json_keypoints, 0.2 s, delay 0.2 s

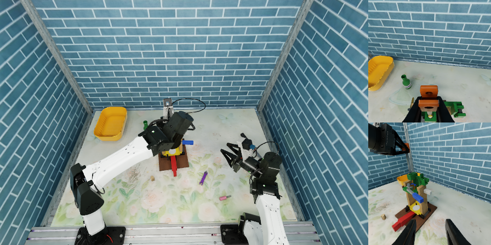R 274 -229 257, 71 70 -6, 70 -71 -2, 40. L 389 12 332, 92 13 -37, 14 -99 0, 20. Camera -126 -45 914, 64 -1 -77, -2 -100 0
{"right": {"points": [189.7, -313.9, 264.5, 253.5, -208.2, 257.5, 295.5, -250.5, 256.1]}, "left": {"points": [278.4, -3.6, 376.1, 391.7, -8.1, 331.9, 386.1, 31.3, 331.8]}}

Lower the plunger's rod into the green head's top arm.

{"right": {"points": [189.8, -313.8, 264.5, 253.2, -207.8, 257.7, 295.6, -250.4, 256.3]}, "left": {"points": [276.9, -6.2, 367.2, 388.6, -0.6, 322.5, 385.8, 19.2, 322.6]}}
